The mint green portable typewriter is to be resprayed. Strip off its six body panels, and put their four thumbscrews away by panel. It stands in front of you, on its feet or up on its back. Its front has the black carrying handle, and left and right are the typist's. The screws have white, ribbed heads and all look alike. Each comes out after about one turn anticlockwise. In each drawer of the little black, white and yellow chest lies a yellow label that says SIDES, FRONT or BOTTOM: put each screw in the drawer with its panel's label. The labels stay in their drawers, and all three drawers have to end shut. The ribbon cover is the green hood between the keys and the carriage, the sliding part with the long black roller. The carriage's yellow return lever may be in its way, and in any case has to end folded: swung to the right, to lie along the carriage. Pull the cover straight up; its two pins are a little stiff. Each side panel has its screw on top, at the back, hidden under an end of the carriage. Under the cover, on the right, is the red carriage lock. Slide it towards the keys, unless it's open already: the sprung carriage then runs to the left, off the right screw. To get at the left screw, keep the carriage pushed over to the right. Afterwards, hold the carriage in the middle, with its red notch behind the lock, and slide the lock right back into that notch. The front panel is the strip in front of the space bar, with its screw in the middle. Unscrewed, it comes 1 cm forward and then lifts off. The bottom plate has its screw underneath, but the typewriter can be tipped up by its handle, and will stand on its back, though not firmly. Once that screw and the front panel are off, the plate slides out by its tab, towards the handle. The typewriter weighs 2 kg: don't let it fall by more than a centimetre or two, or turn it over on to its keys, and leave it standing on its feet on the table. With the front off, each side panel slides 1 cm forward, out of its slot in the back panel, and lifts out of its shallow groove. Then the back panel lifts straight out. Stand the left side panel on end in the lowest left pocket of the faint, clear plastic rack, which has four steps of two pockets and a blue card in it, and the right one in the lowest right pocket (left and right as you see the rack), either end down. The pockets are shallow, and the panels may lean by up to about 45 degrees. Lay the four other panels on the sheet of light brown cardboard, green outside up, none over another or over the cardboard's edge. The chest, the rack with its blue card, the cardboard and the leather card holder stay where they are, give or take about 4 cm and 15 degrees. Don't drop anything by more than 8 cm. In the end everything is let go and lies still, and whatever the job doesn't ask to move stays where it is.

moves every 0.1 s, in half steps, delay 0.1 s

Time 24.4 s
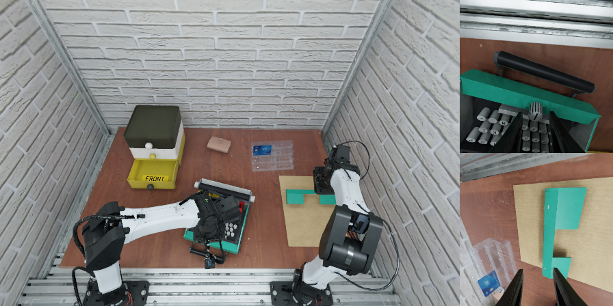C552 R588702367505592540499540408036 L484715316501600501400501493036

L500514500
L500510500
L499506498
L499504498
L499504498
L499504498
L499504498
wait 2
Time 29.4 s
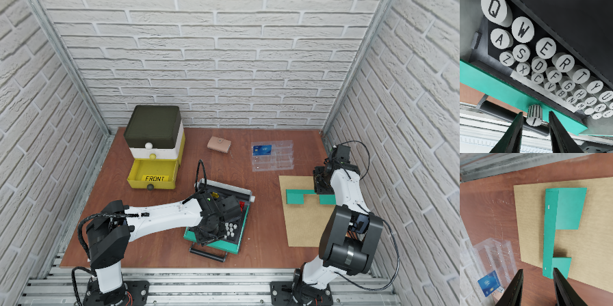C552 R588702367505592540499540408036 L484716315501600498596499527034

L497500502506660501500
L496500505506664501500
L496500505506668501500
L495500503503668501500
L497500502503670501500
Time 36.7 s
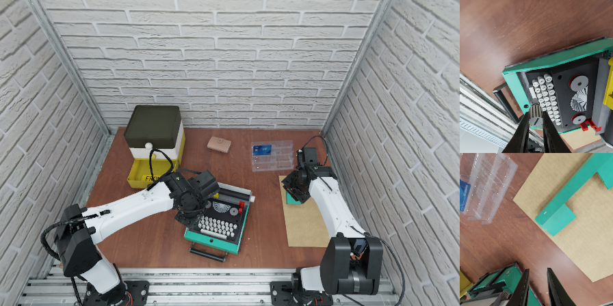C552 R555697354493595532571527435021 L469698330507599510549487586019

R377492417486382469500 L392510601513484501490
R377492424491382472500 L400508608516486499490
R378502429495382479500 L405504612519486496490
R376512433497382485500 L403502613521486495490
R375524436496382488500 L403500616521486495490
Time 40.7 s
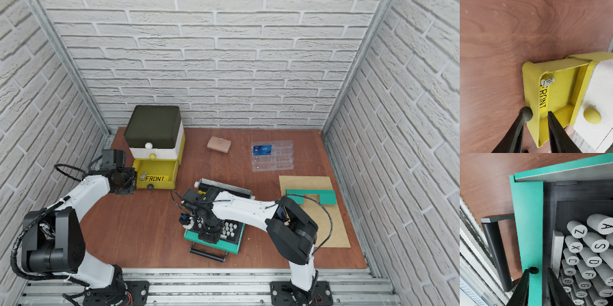C552 R485718318496599491529510595021 L403710369502585552501448585032

R499506498 L496498501547502501500
L500500539536504502500
L501514536528504502500
L501526529520502501500
L499530527517502500500
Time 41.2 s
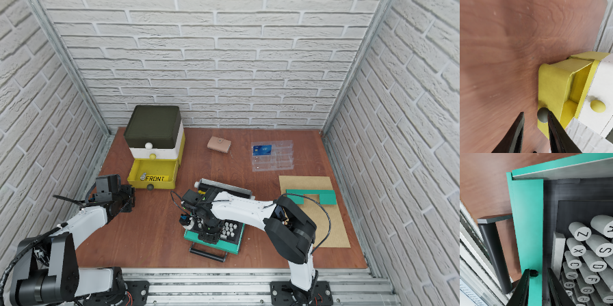C552 R485719318497599490529510595021 L402717363503575566501433575032

L499512569516502501500
L499496608516500501500
L501476643517500503500
L501458663521500502500
L506456656521500502500
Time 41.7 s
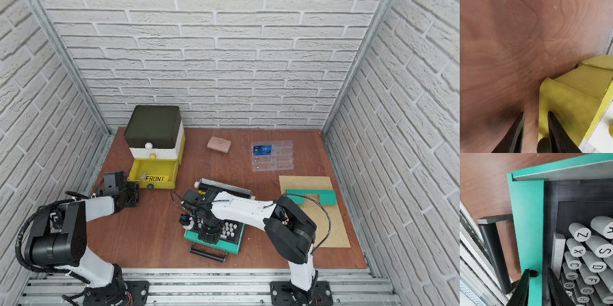C552 R484719318497599490528510595021 L402725375503576565501435576032

L505456652518498502500
L507458622516498501500
L506462596513496501500
L505468557513496501500
L506474533510496500500
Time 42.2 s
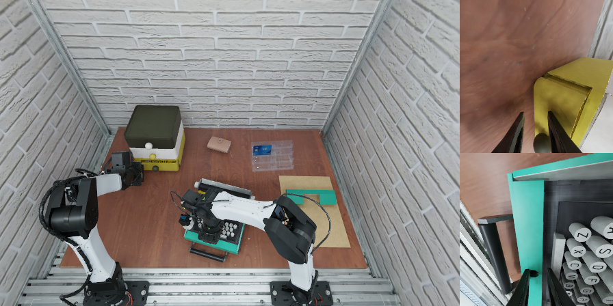C552 R484719318497599490528510595021 L402723397503572569502431572032

L506478523508498502500
L505478521508498502500
L506478523508498502500
L506478523508498502500
L505478521507498500500
L504482517507500500500
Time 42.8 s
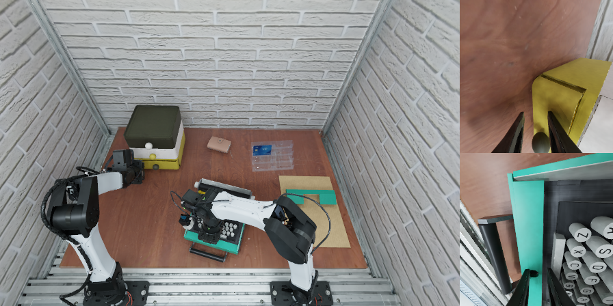C552 R484719318497599490528510595021 L402722399502572570502430572032

L502488510
L502494506
L501494504
L501496504
L501496504
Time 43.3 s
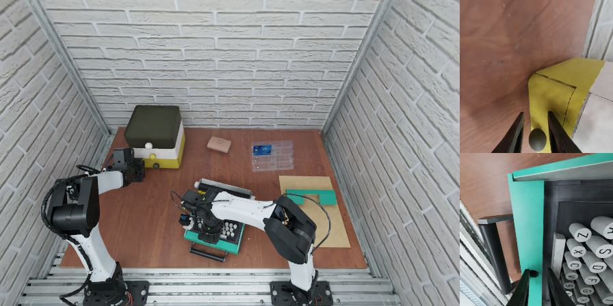C552 R484719318497599490528510595021 L402721400502571571501429571032

hold
hold
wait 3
R500502493 L500486468501502502500
R497502485 L501472438502504506500
R495502479 L510460430510520532520
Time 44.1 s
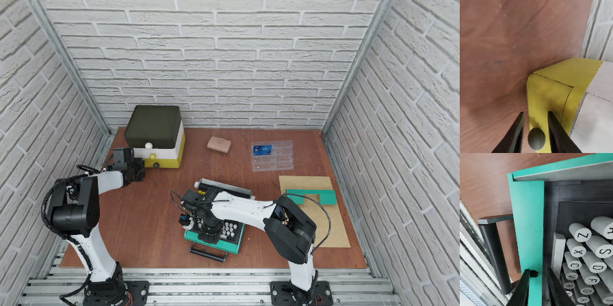C552 R484719318497599490528510595021 L402720400502570572501428570032

R495502472 L519448436515534557520
R497502475 L526448457524548583511
R502502482 L528456466525556599500
R504502488 L522460468527558610500
R506502491 L518454473531558615500
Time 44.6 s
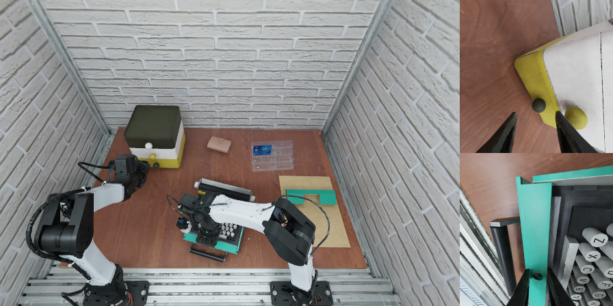C552 R483719315497599490526510596021 L409711392498559581544428554052

R506498491499504498517 L517444476533558618500
R506496491499504498517 L520440479536560619500
R507496495501502497510 L522436480537560620500
R509498506 L524438478539562619500
R508502504513502494500 L516454481527544588500
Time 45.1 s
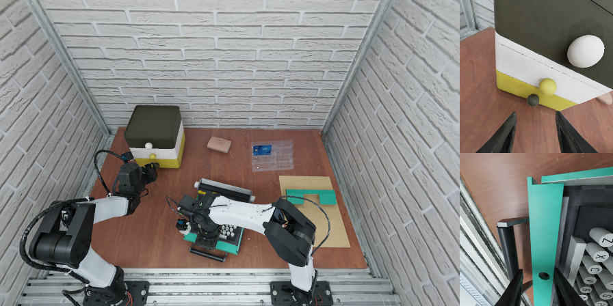C552 R482719313496599489527511596037 L415703389499540592594470515052

R507506503525502490500 L509468484517528556500
R508506504525502490500 L505482487509516530500
R508504504517502493500 L504494485503510515500
R508502504508502497500 L503500483501506509500
R508500504 L502504482499504506500
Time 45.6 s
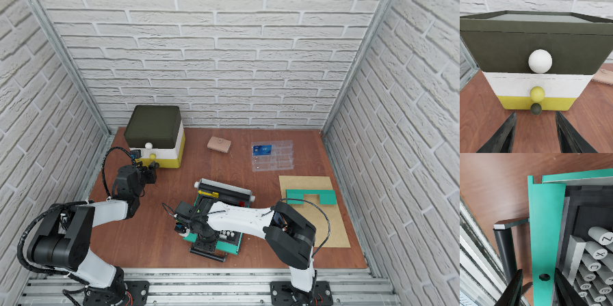C552 R482719313499600499527501596038 L416698389502531595600498499052

R508500504 L501504484
R508500504 L500502490
R508500504 L501504494
R508500504 L501506497
R507500503 L499506498
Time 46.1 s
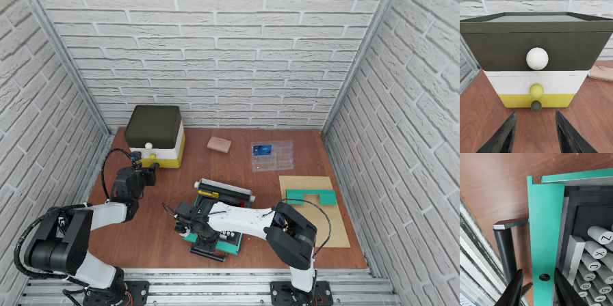C552 R482719313498600500527501596038 L416697387503530595600500497052

R507500503 L500504500
R507500503
R506500501
R506500501
R506500501
R506500501
R506500501
R506500501
R506500501
R504500499
R504500499
R504500499
hold
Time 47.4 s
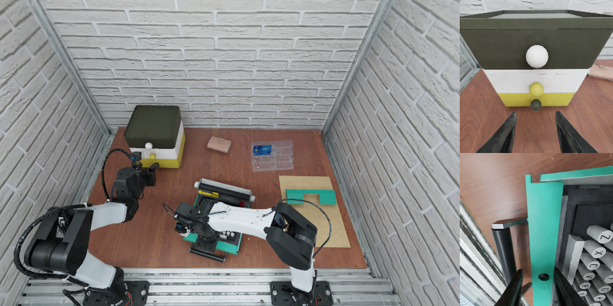C552 R483719313499600500527500596038 L416698387503531595600500497052

hold
hold
R502500499499500498473 L501508526
R502500499499500498473 L503516549497500499500
R497500495496500501485 L503514549
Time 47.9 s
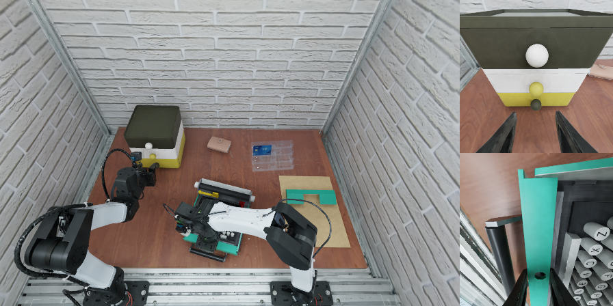C552 R483719314500600502527498596026 L416699388503532595600500497052

R495488493497500502486 L500506553
R495478493497500502486 L499502547
R495472493 L498504553502500499500
R495472496 L497502538
R495462496 L498496528
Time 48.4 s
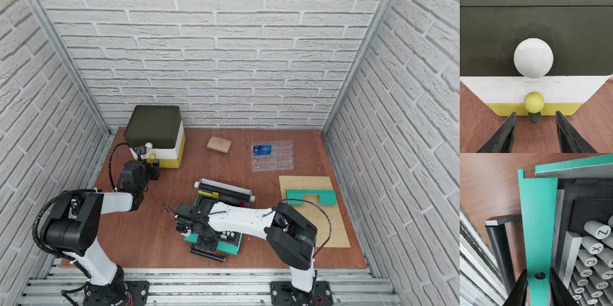C552 R484719314501600502528498596026 L418703397503534594600500497052

R495454496 L498498521
R495448496 L496500522
R495444496 L495502521
R494442495 L496502519
R494442495 L496500519
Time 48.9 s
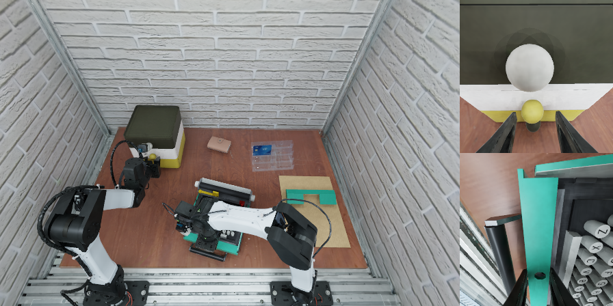C552 R484718314502600502528498596026 L418703400503534594600500497052

R494440495 L496500519
R494444495 L495498518
R493448493497500507490 L496498515
R493452493497500507490 L495498513
R493454493497500507490 L495498511
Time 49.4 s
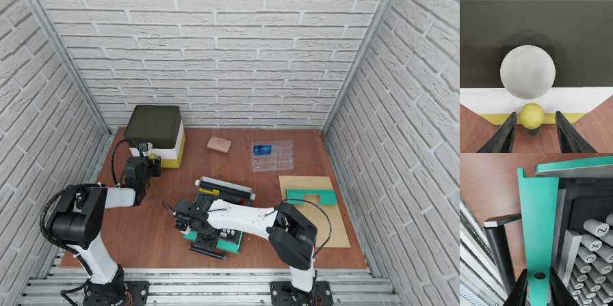C552 R484715314503600502528498596026 L418704401503534594600500497052

R493454493497500507490 L495496511
R493456493497500507490 L495496511
R494460492497500507490 L495496511
R494468495502500506490 L493498507
R493474500505500507490 L493496505
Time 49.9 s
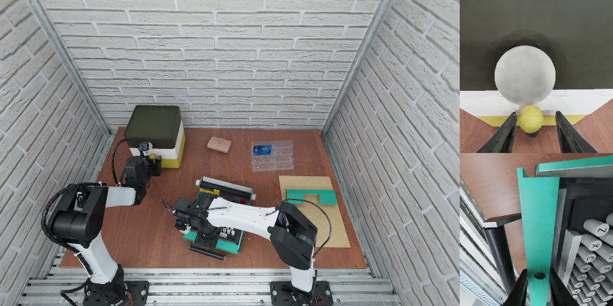C552 R484713313503600498528501596026 L418704402504534594600499496052

R492478503505500507490 L494494502
R489482505507500507490 L498494501
R488486511507500507490 L501496502
R487490514509500506490
R487492516509500506490
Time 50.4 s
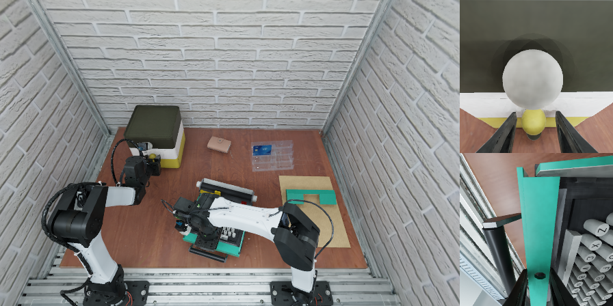C552 R485711311503600495528504596026 L418703402503533594600499497052

R485494517509500506490
R487494516509500506490
R487496516509500506490
R487496516509500506490
R489498515509500506490
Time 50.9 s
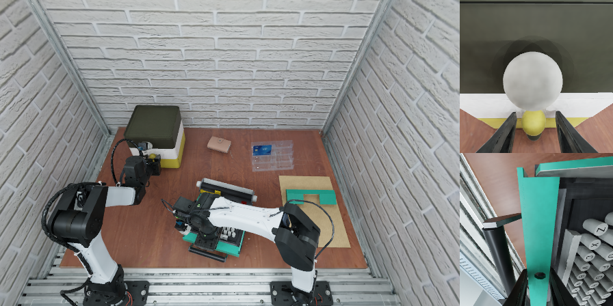C552 R485710311502600496528503596026 L418703403503533594600499497052

R489500515508500504490
R492500513507500503490
R491502511505500504490
R491502511
R492502510
